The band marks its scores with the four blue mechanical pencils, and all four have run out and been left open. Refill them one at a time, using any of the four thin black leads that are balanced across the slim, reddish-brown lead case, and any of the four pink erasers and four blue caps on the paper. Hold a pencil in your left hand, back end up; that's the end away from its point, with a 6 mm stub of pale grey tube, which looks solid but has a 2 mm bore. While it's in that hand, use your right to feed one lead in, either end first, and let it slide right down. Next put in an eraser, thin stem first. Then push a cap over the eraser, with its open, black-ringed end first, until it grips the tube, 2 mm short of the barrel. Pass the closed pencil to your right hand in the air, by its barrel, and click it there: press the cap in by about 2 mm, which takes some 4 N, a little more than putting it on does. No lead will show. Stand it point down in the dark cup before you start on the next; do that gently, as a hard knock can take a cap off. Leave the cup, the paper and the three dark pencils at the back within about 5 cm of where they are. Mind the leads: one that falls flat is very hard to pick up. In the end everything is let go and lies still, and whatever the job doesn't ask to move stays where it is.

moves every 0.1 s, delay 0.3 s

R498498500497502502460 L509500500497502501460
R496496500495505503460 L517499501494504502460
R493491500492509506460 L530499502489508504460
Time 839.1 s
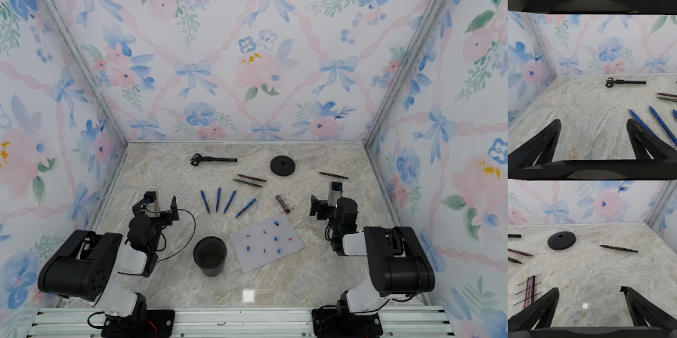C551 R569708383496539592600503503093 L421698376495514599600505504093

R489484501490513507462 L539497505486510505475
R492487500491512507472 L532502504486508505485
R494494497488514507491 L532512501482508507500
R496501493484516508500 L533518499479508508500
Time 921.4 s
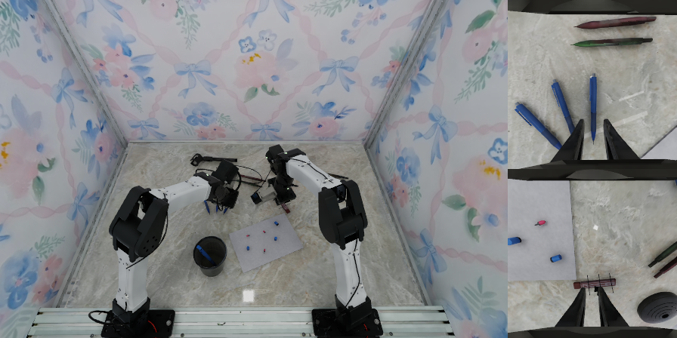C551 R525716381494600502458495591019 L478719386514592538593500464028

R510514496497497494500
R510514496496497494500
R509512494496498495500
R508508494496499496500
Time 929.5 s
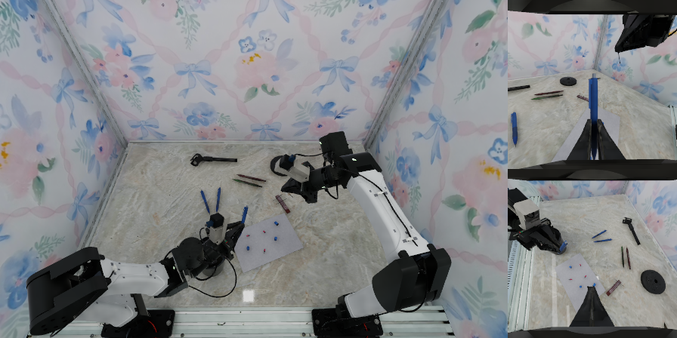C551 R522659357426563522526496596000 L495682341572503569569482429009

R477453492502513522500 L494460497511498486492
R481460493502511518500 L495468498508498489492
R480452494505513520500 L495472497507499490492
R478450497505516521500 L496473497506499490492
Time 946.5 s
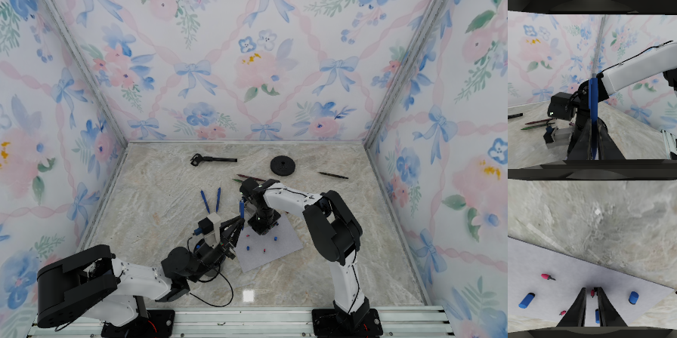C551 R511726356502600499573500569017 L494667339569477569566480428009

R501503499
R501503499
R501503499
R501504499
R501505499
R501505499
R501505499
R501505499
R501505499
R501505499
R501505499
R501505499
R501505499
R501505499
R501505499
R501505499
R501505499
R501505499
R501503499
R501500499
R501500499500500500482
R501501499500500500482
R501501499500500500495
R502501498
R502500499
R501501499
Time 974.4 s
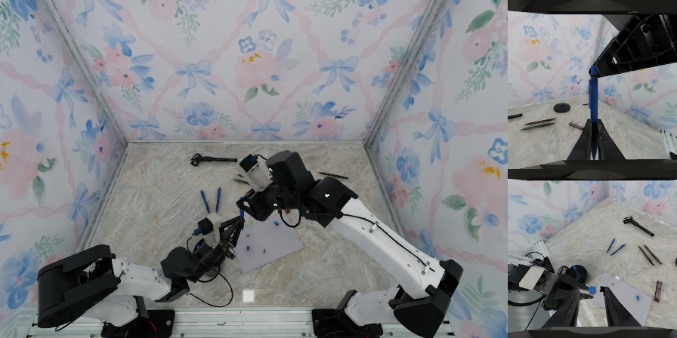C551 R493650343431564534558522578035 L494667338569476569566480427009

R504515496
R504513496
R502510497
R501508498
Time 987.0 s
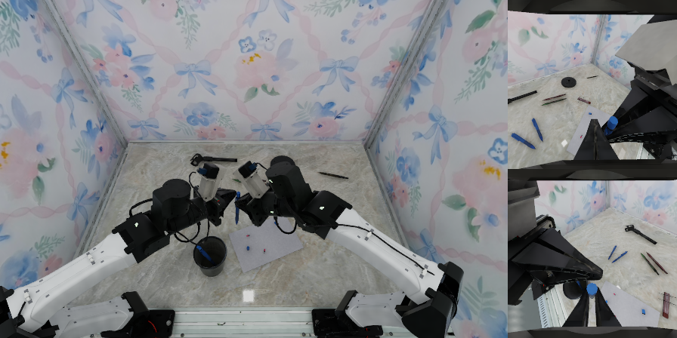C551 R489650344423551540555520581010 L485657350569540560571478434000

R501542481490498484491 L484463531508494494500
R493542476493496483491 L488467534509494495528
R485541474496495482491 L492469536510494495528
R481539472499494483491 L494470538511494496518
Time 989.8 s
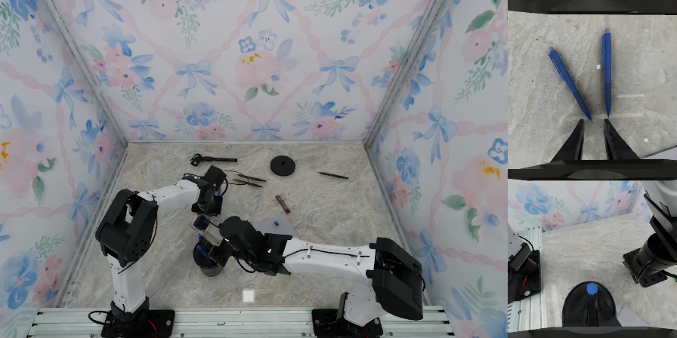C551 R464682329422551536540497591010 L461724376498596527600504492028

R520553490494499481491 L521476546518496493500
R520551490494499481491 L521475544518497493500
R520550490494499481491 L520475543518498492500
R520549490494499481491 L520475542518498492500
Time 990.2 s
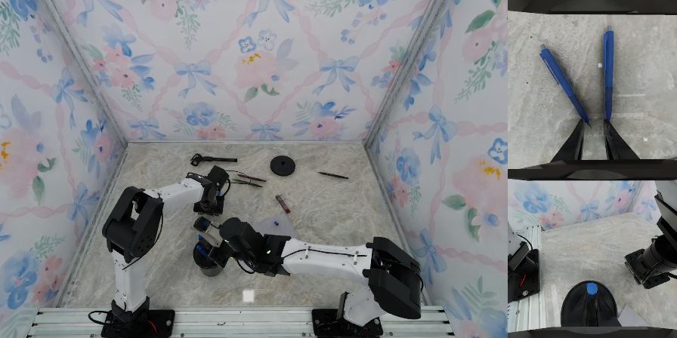C551 R463684329422551536540497591010 L462725378496597525600506494028

R520549490494499481491 L520475542518498491500
R521549490494499481491 L520475542518498491500
R520545490494499482491 L520475542518498491500
R518535491495499484491 L519476540517499492500
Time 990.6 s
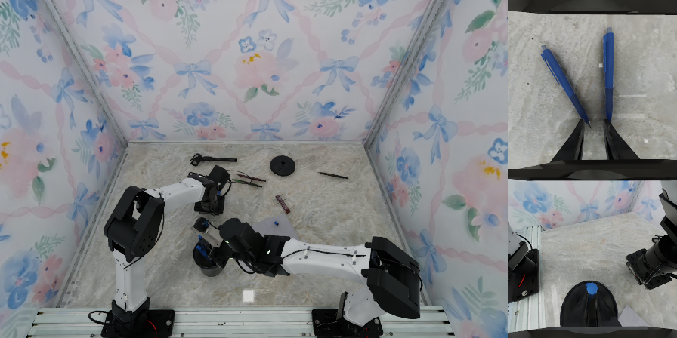C551 R464685329422551536540497591010 L462725378495597526600507494028

R515525493496500488491 L517479535516499493500
R512518495496500490491 L512485526512499494500
R510514496497500492491 L509491518509499496500
R508510497498500494491 L506494512506500497500
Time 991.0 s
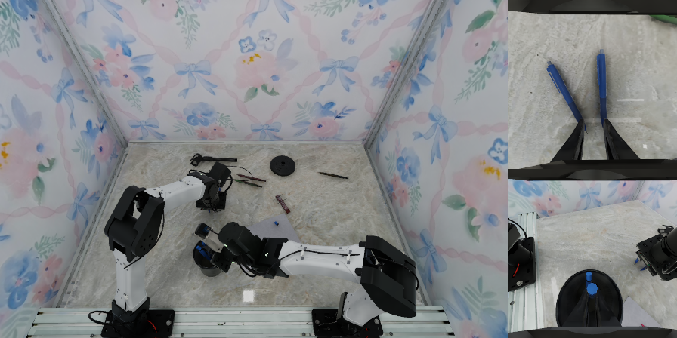C551 R466693327427559534539495592010 L465721384498594533600504496028

R504505499499500497491 L505495509504500498500
R502502500 L504497505
L502498502
hold
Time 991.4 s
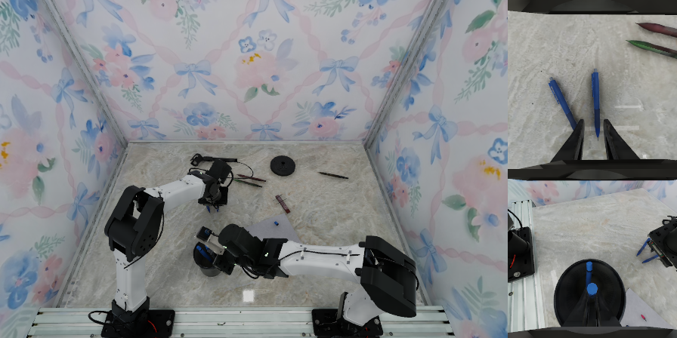C551 R469696326431565533539495592010 L467720388500592539600501497028

hold
hold
hold
hold
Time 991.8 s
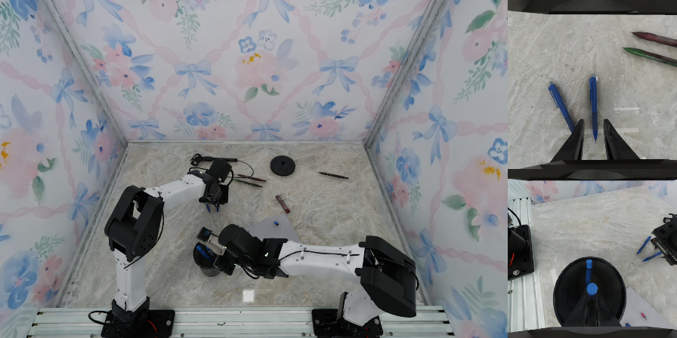C551 R469697326431565532539495592010 L467719388501592540600501496028

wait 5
R496501501499501498491
R493503503497501495491
R491505504496501492491
R490504504496501491491
R494503503496501491491
R497505501496501492491
R500504500497501493491
R502503500498501495491
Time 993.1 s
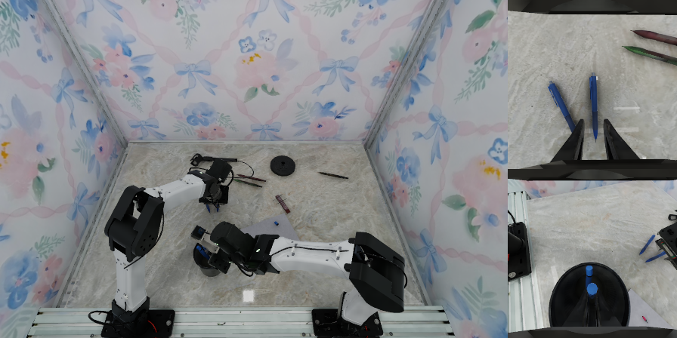C551 R465698328436570531538495592010 L467719388501592540600501496028

R501500500498501497514
R500498500499501498510
R499497500499501499507
R499497501
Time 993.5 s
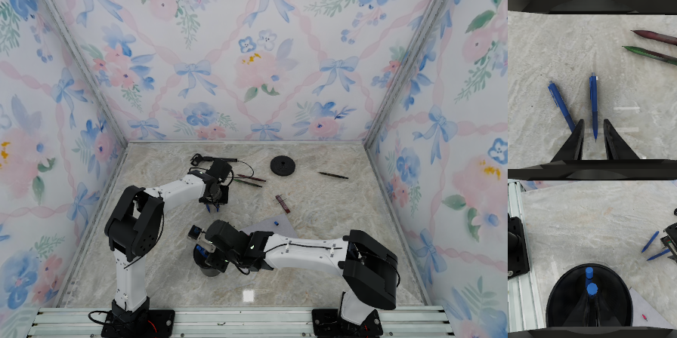C551 R466700328439574529538495592011 L467719388501592540600501496028

hold
hold
hold
hold
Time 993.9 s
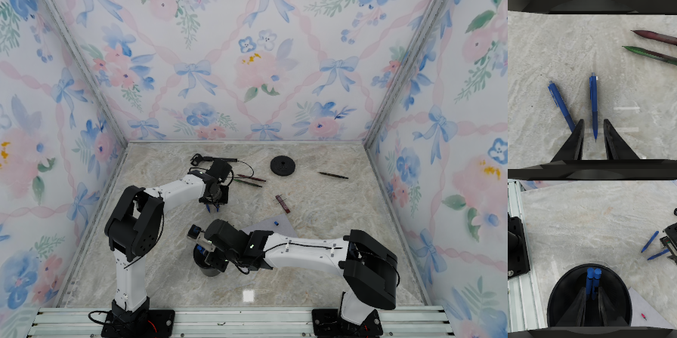C551 R465699328440574529538495592019 L467719388501592540600501496028

hold
R505491499
R510483497
R525470501
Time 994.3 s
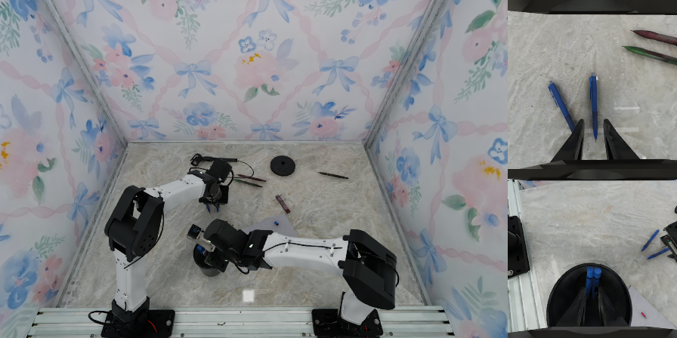C551 R466699328441575529539495592019 L467719388501592540600501496028

R537457506
R542459513501496500500
R544473520501493496500
R539490517500489492500
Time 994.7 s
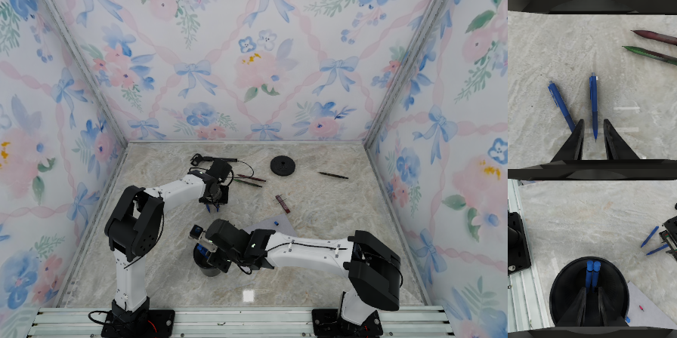C551 R472692329441575530540495592019 L467719388501592540600501496028

R536501515499485489500
R535502515499481488500
R531500516500481489500
R529506517499479488500
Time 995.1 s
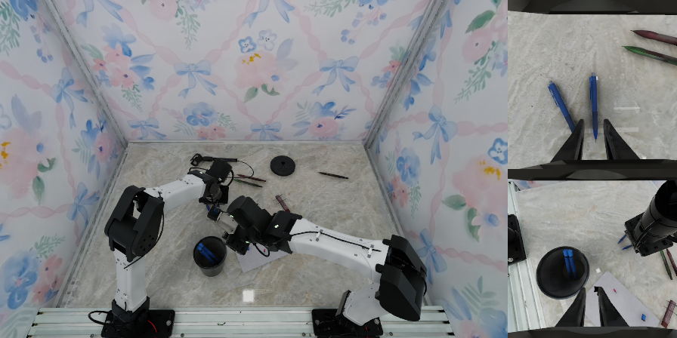C551 R483688337445578529537492593019 L467719388501592540600501496028

R529514516498478487500
R529516515497479487500
R529516516497479488500
R528515516498478488500
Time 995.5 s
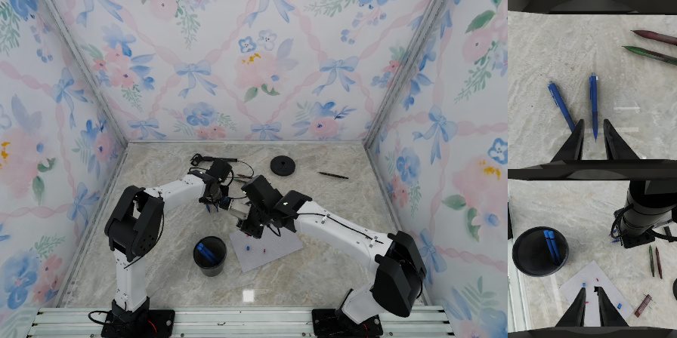C551 R493688347451584522524488596019 L467719388501592540600501496028

R526515515498479489500
R526517516497479489500
R527519516497479488500
R525518516497480489500
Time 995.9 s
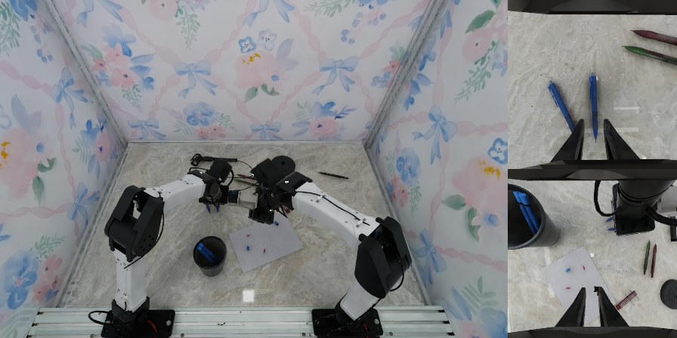C551 R502692357460590516508486599019 L467719388501592540600501496028

R526521516497480488500
R527522517497480487500
R527522517497481488500
R529524517496482487500
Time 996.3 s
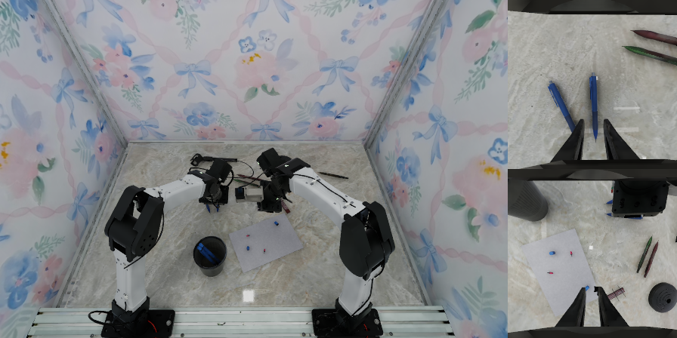C551 R508697366468594509491487599019 L467719388501592540600501496028

R529526518496482486500
R527524516497482487500
R526527514496483487500
R525526509496484487500
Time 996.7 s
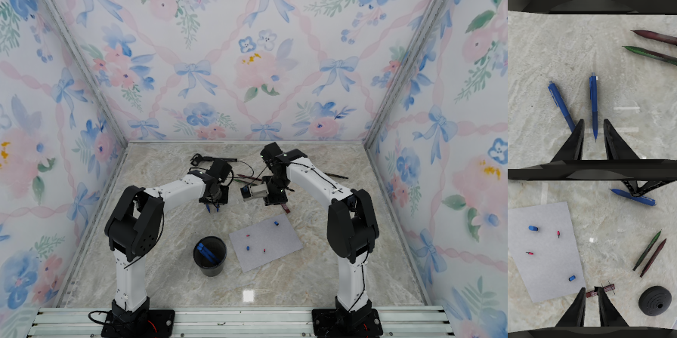C551 R515704375479598505475489596019 L467719388501592540600501496028

R522524508496485489500
R520521505495487490500
R516515501495490492500
R514513498495492494500
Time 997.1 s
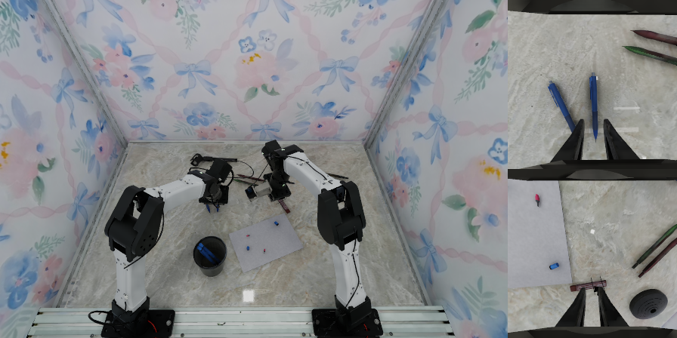C551 R520712383489599504461492592019 L467719388501592540600501496028

R512513494495493494500
R511513494495494495500
R510514494495495495500
R510514495495495496500
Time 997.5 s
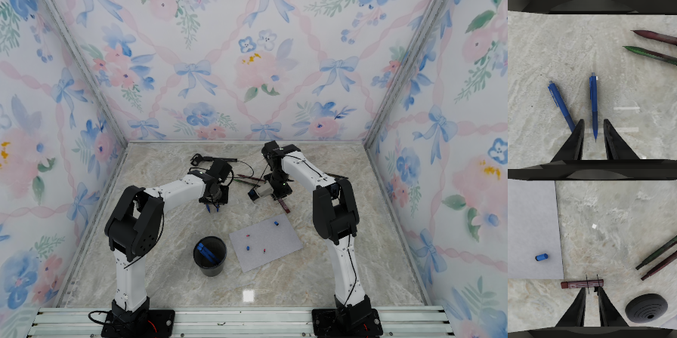C551 R523716386495600504454494588019 L467719388501592540600501496028

R509513495496495496500
R508512496496495496500
R508510496496496497500
R507508495496497498500
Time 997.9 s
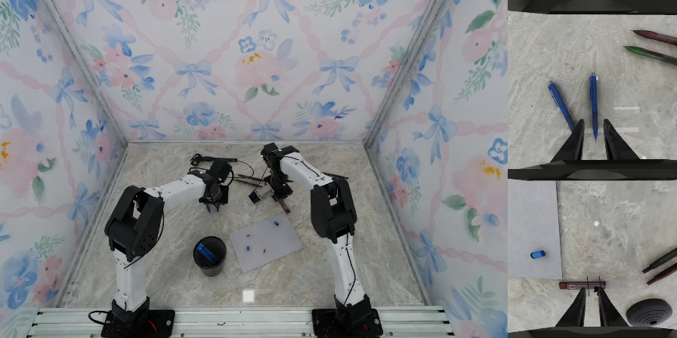C551 R524719386498600503450497587019 L467719388501592540600501496028

R506506493496498498500
R506505493496498499500
R506505493495498499500
R505505492495498499500
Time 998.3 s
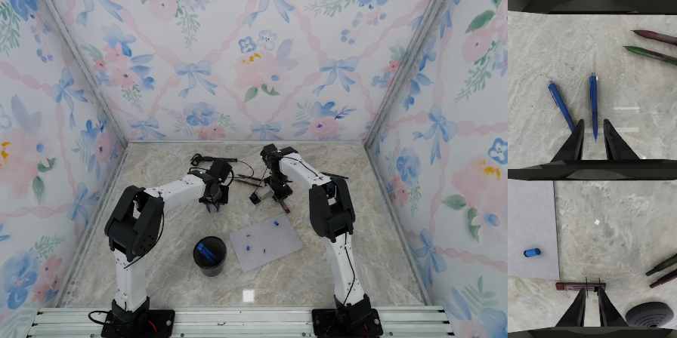C551 R525720387500600503449497586019 L467719388501592540600501496028

R505505492495499499500
R504503493496499499500
R502502494497500500500
R501501496
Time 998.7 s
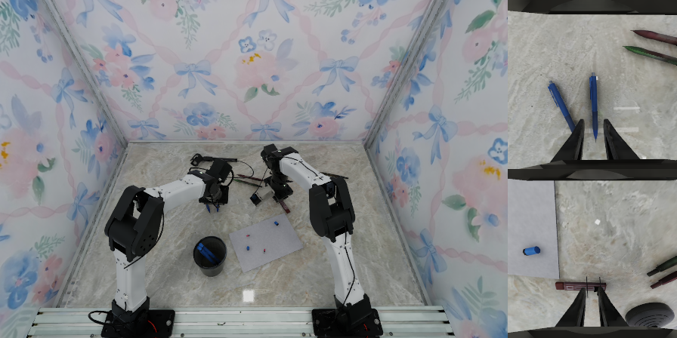C551 R525721387501600502448499585019 L467719388501592540600501496028

R500501497
R500501498
R499501498
hold
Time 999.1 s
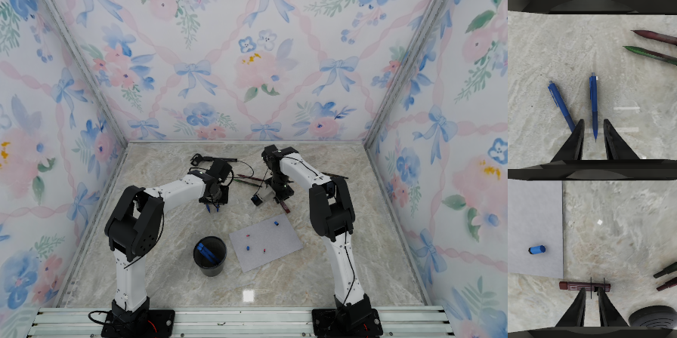C551 R526721386501600500447501585019 L467719388501592540600501496028

hold
R498504498 L501504502500499500500
R496506496500499500500 L501509503500497500500
R496508497 L501512503500496500500
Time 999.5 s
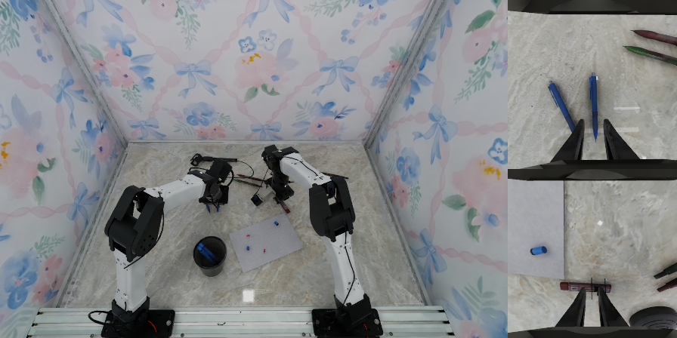C551 R526721386501600499447501585019 L467719388501592540600501496028

R495508500 L502511504501496499500
R495505502502499501500 L501507504502496499500
R496506503 L500506504503497499500
R497507503 L500507503502497500500
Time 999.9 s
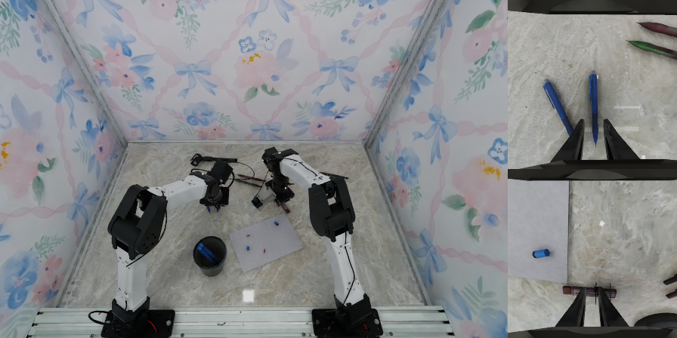C551 R527723384502600497447503585019 L467723388500592538600501498028

R498508504 L499509503
R498508504 L499508503
R497506504 L499505502
R497504502 L499502502
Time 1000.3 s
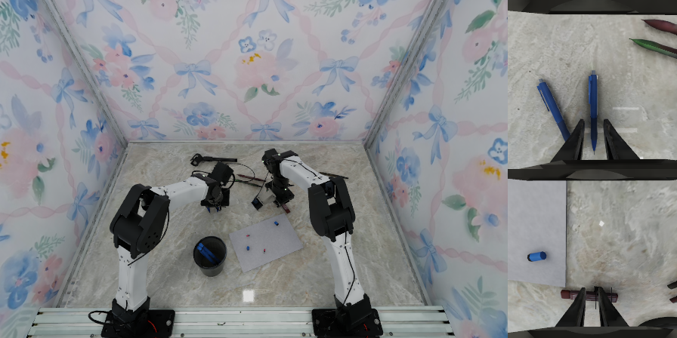C551 R526725384501600498447503585019 L468725388500592539600500500028

R496502502 L499501502
R497502502 L498501501
R497501502 L498501501
R497501502 L498501501
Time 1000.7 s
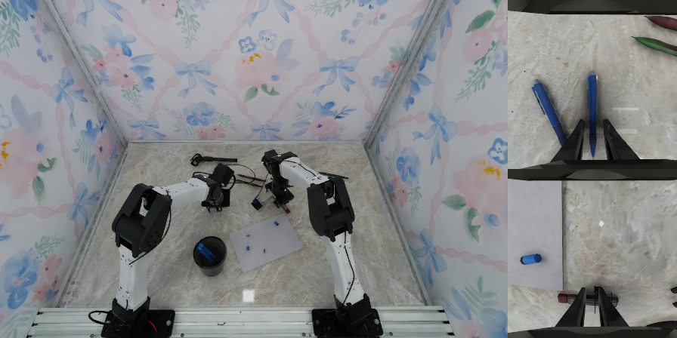C551 R526726384501600498447502585019 L468726389500592539600500500028

R498501501 L498501501
R499501501 L498501500
L498501500
hold
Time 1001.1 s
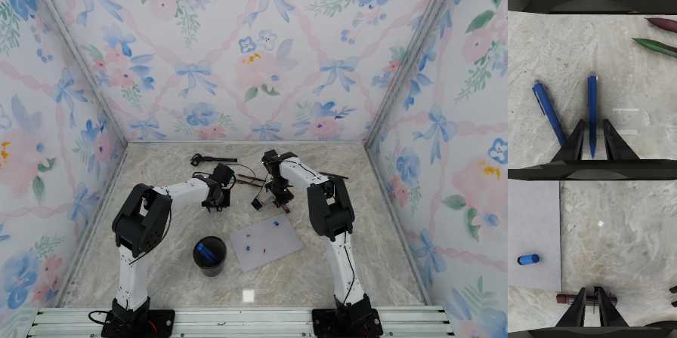C551 R526726385501600499447501585019 L468726389500592540600500501028

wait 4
L499500499
R500500500500500499481 L499500499500500500473
R500500500500500499481 L499500499500500500473
R500500500500500500495 L499500499499500500491
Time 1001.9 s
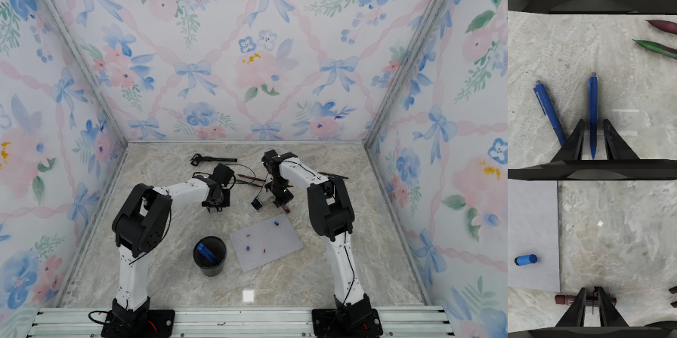C551 R526727385501600499447501585019 L468726389499591541600500501028

L499500499499501500492
L499500499499500500492
L500500499499501500492
hold
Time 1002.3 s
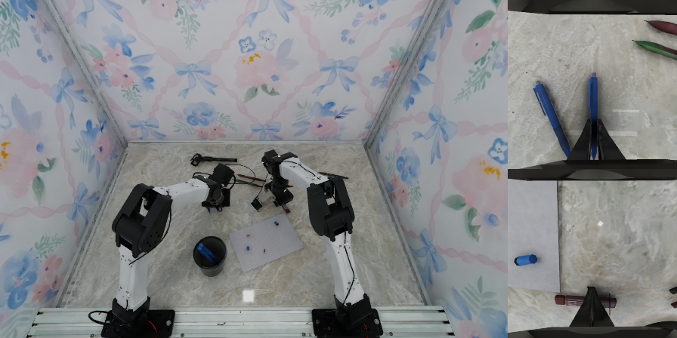C551 R526726385501600499447501585000 L468726389499591541600500501009

hold
R499492500 L500494499
R498484499 L500488499
R497472499 L502478499504503497492
R496463499 L503468498509505495492
R499458496500503504500 L505456494515507491492
R502457493499507509500 L510443496521509487492
R504450488498511515500 L518434499527510483492
R503438489499515520500 L524432500530511481492
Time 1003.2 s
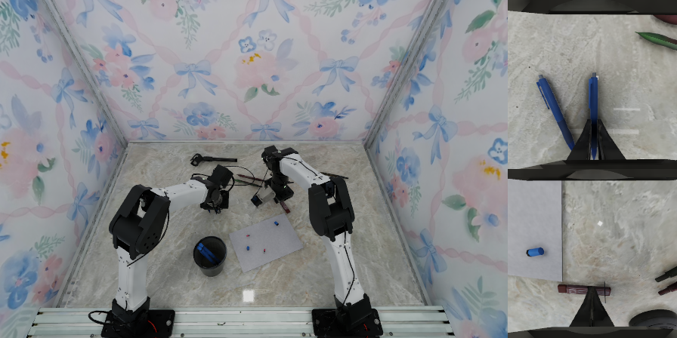C551 R525720386500600499447501585000 L465725384500592540600501498009

R503431488500517523500 L527435496530511481492
R499432484499518524500 L528438493530512481492
R494437478498517525500 L528438491531511481492
R490441475497517525500 L528437490531511480492
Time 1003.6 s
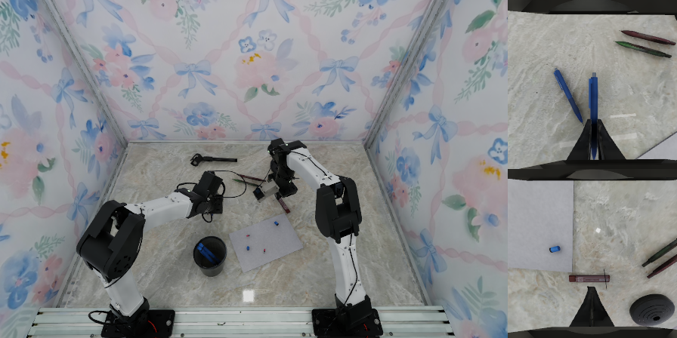C551 R527705384483599499458494591000 L467712377516580557599490488009

R489442474497517525500 L529435488532511480492
R488441475497518526500 L528434487532511479492
R486441475497518527500 L527434484532511479492
R485440476498518527500 L526433482532511479492
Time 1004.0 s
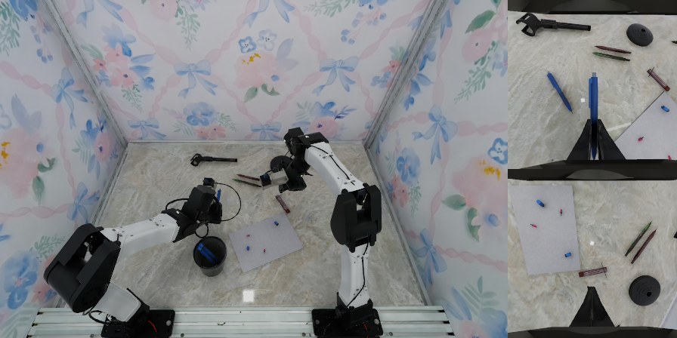C551 R526690378463593501475489596000 L471704369531564570595481475009

R483441477499518527500 L525433481531511479492
R482442479499518526500 L523433480531510479492
R486454486500514521500 L518440488526507482492
R485455487500513521500 L516440487526506482492
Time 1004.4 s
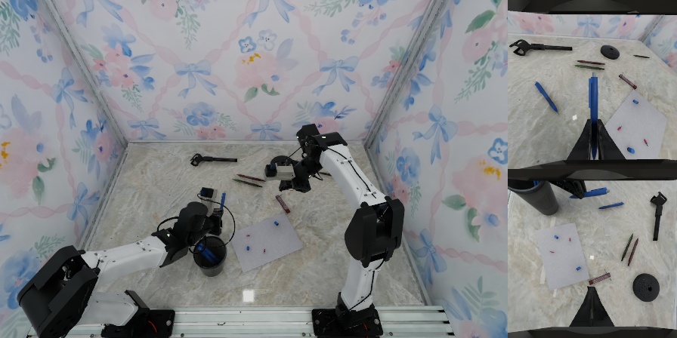C551 R523676369444583506495489599000 L477696360547544576588476459009

R484455485500514522500 L515439483527506481492
R487461487501512519500 L513445484524506483492
R485453486502512520500 L512442482524506482492
R482449486503513522500 L512437480526506480492
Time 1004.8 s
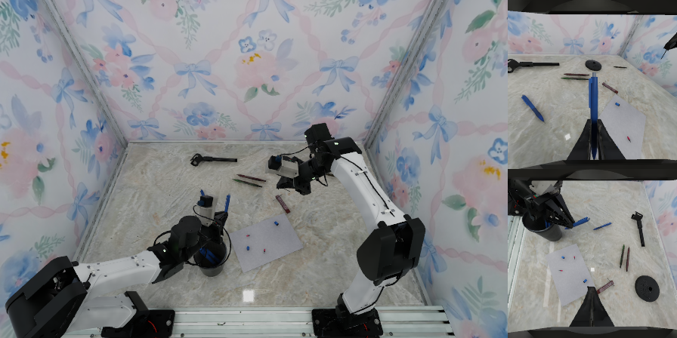C551 R520668365434575511508492599000 L481690354555529578583476450009

R483458488502511519500 L510442481523505482492
R479454484502511521500 L509440478524506480492
R477449484502513523500 L508436475526506479492
R474447481502515525500 L507438474526507479492
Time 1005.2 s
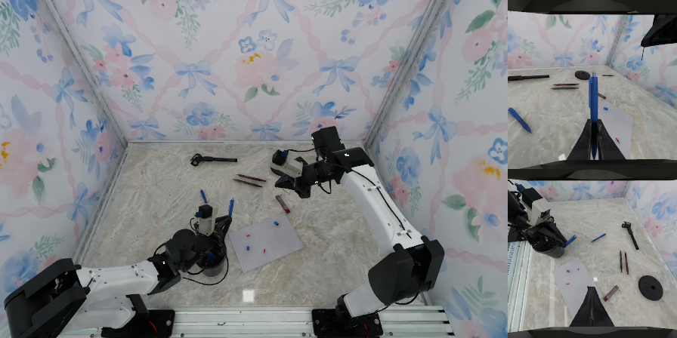C551 R517657360425563521524496597000 L485684347564511576576477439009

R472442481503516526500 L505441478523506481492
R480450491504514521500 L501447486519504483492
R480453495504515521500 L499454490515503486492
R478455497503517522500 L498465493511502489492
